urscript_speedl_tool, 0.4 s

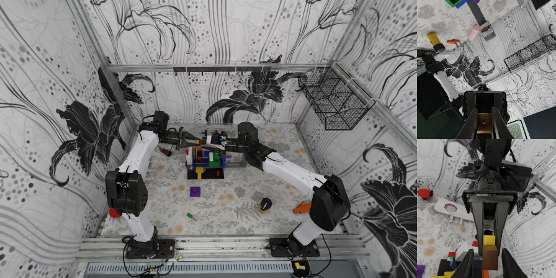R -18 576 461, -96 17 24, 12 -51 85, 35. L -50 599 482, 96 29 2, 14 -50 85, 15. Camera 895, 0 77 64, 100 1 0

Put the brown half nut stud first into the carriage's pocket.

speedl(in_tool([0.000, 0.001, 0.001, 0.02, 0.00, 0.00]), a=5) # right
rq_move(255) # right
speedl(in_tool([0.000, 0.000, 0.000, 0.00, 0.00, 0.00]), a=5) # left
rq_move(255) # left
